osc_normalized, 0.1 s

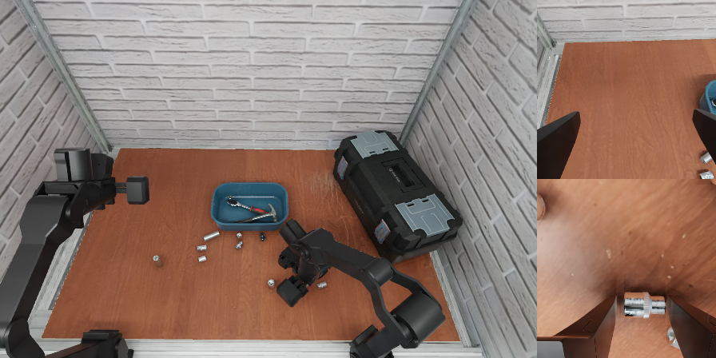R 199 -173 14, -1 0 -100, 69 -73 0, 38. L 351 303 281, 77 -1 -64, -1 -100 -1, 86. Camera -115 -58 883, 63 -1 -78, 0 -100 1

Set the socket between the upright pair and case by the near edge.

[0.021, 0.005, 0.074, 0.000, -0.001, 0.006, 0.11, 0.000, 0.000, 0.000, 0.000, 0.000, 0.000, -1.00]
